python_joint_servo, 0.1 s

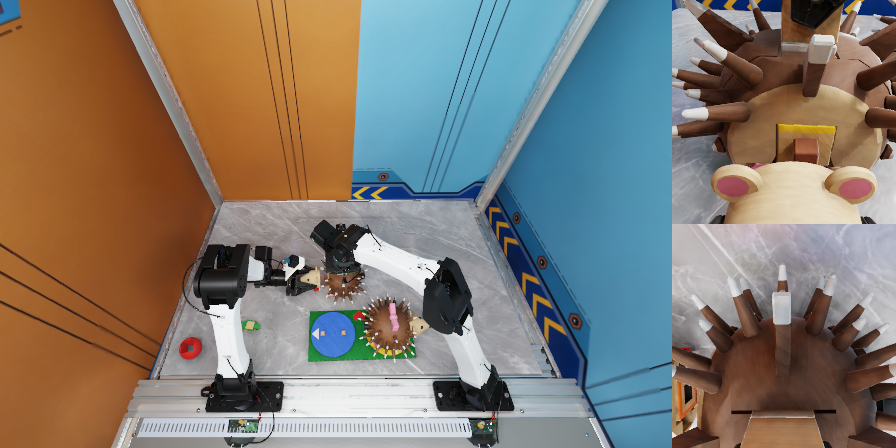R joints 50 125 113 -63 15 45, 346 42 118, 35 2 -93, 6 -100 0, 31. L joints 0 123 53 0 77 67, 346 140 39, 8 -98 -20, -100 -9 2, 60. Camera -124 56 884, 65 0 -76, 0 -100 -1
right.servo_j([0.869, 2.189, 1.980, -1.097, 0.258, 0.782])
right.gripper.move(0.031)
left.servo_j([0.005, 2.145, 0.931, 0.008, 1.350, 1.173])
left.gripper.move(0.060)

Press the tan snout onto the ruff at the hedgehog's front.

right.gripper.move(0.000)
left.servo_j([-0.006, 2.116, 0.908, 0.045, 1.381, 1.156])
left.gripper.move(0.019)
